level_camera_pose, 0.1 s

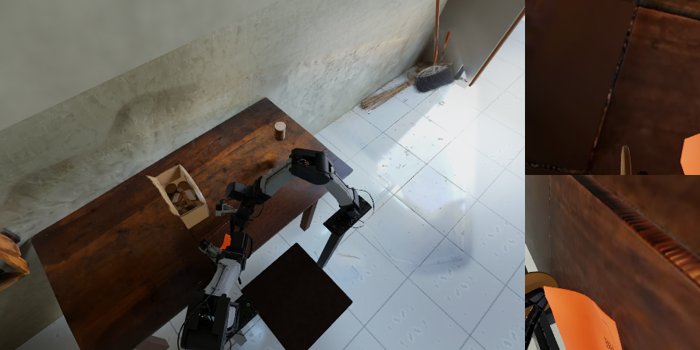R -120 1135 439, -42 58 -69, 28 81 51, 0. L -171 1122 331, -46 84 27, 56 4 83, 27. Camera 1147, 0 84 54, 100 0 0
R470784360458558431528581551000 L457781333454584527556504583027

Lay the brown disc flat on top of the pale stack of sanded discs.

R471787360460562433533578553000 L461781333474595519561501579027
